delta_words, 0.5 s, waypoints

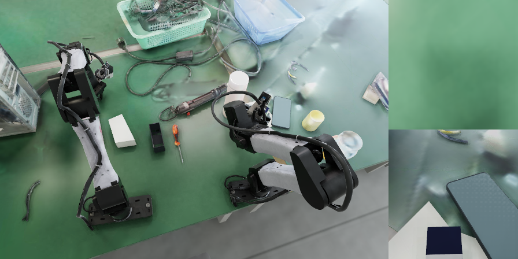R 257 763 498, 56 40 73, 79 -1 -61, 56. L -377 853 619, 3 100 3, 86 -1 -51, 14. Camera 865, 2 88 48, 100 -2 0

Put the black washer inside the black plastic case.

R right 0 open 1 L right 74 up 66 near 79 tipnear 4 cw 13 tipright 1 close 3
